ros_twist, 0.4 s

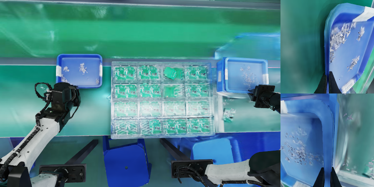R 370 -587 87, 33 -2 -94, -94 5 -33, 10. L 403 260 19, 57 1 -82, 82 0 57, 4. Camera 295 -2 816, 10 -7 -99, -1 -100 7

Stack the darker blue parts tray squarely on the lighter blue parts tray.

right_twist: {linear: {x: -0.003, y: 0.000, z: -0.001}, angular: {x: 0.02, y: -0.01, z: 0.00}}
right_gripper: {position: 0.024}
left_twist: {linear: {x: -0.002, y: -0.002, z: 0.017}, angular: {x: -0.01, y: 0.00, z: 0.01}}
left_gripper: {position: 0.000}
